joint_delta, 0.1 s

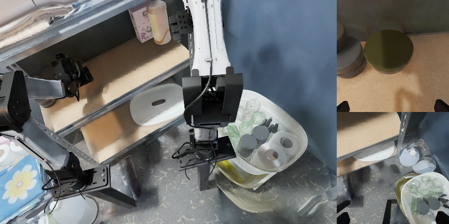R joints -13 76 96 -83 -6 -11, 272 -275 649, 47 0 -88, 0 -100 -1, 95. L joints -6 101 47 20 -18 -10, 462 233 429, 82 22 -53, 24 -97 -2, 95. Camera -242 -147 1046, 54 1 -84, -19 -97 -14

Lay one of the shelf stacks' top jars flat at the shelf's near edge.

L507544552559479501500
